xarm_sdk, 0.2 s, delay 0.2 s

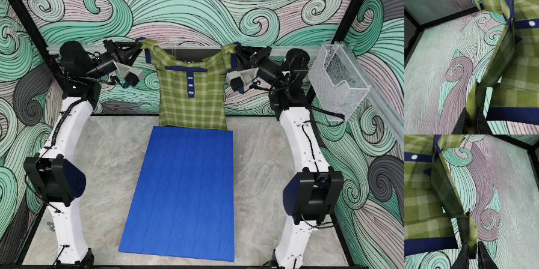R 527 -165 513, 65 74 19, -31 3 95, 11. L 550 139 510, 52 -83 20, 30 -4 -95, 11. Camera -117 -55 885, 64 0 -77, 0 -100 1
right.set_servo_cartesian([526.8, -165.5, 513.0, 78.8, 14.7, 135.8])
right.set_gripper_position(104)
left.set_servo_cartesian([549.9, 138.7, 510.4, -78.1, 13.0, -145.2])
left.set_gripper_position(104)

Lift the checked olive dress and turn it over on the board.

right.set_gripper_position(0)
left.set_gripper_position(0)
